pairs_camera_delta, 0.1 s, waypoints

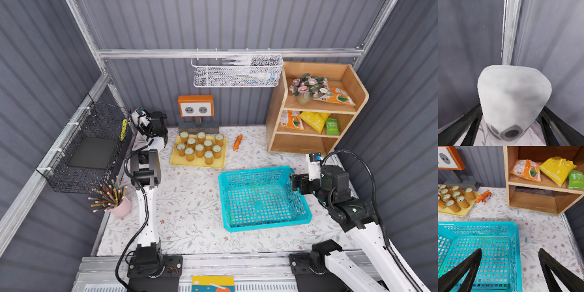R 320 110 751, -9 -28 96, 99 -9 7, 90. L -416 -139 1070, -74 -40 54, 63 -69 35, 79. Camera 873, -1 -63 -77

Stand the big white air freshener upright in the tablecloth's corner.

R: position x=-1 y=+0 z=+0 rotation rx=-0.6 ry=+0.2 rz=-0.6 grip=+1 | L: position x=+0 y=+9 z=+6 rotation rx=-1.2 ry=+0.0 rz=-0.4 grip=+11
